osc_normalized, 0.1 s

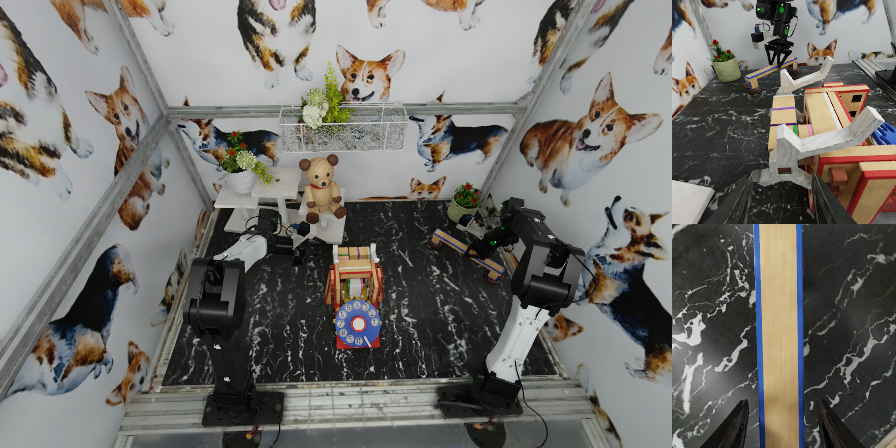R 437 -412 74, 28 26 -92, 70 -71 1, 50. L 383 99 176, 4 -97 -25, -100 -2 -8, 42. Camera -130 71 884, 65 -2 -76, -3 -100 0

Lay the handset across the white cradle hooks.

[-0.002, 0.003, -0.008, 0.004, 0.006, -0.002, -0.09, 0.000, 0.000, 0.000, 0.000, 0.000, 0.000, 0.07]
